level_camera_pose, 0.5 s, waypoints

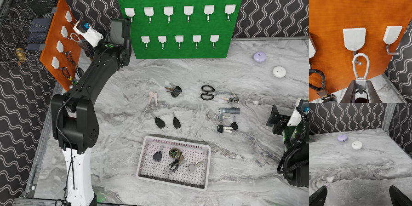R 366 781 343, 22 33 92, 97 4 -25, 90. L -327 633 575, -88 18 43, 43 -7 90, 15. Camera 868, -10 89 45, 99 11 0
R591695336522533592597504475090 L418658394412518543543493590015

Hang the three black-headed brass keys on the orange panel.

L416662394411518541541497591011
